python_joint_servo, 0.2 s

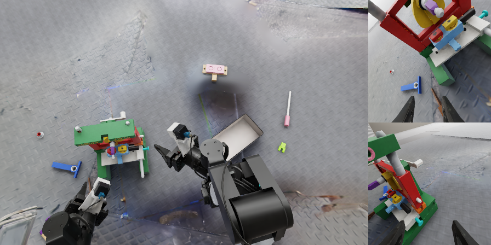R joints -2 117 26 71 -38 -1, 395 -72 149, 76 59 -27, 56 -80 -19, 63. L joints 8 90 10 47 14 49, 321 169 128, 83 -13 -54, -46 -70 -54, 38. Camera 165 -64 875, 34 -10 -93, -29 -96 0
right.servo_j([-0.030, 2.040, 0.457, 1.234, -0.660, -0.024])
right.gripper.move(0.063)
left.servo_j([0.136, 1.578, 0.171, 0.815, 0.248, 0.863])
left.gripper.move(0.038)

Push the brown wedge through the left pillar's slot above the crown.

left.servo_j([0.147, 1.587, 0.239, 0.593, 0.154, 0.700])
left.gripper.move(0.039)
